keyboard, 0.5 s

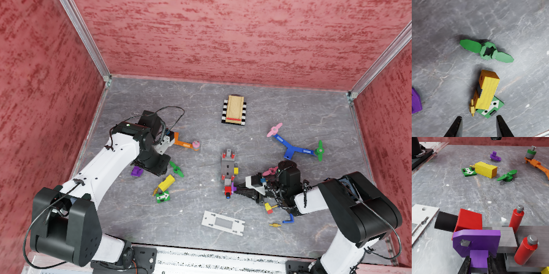R 118 791 209, -96 27 7, 7 -2 100, 15. L -150 732 262, 16 99 -2, 88 -15 -44, 33. Camera 827, 1 88 47, 100 -1 0

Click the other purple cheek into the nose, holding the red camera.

R> x15 L> a73 f28 w18 k1 q9 j5 x1
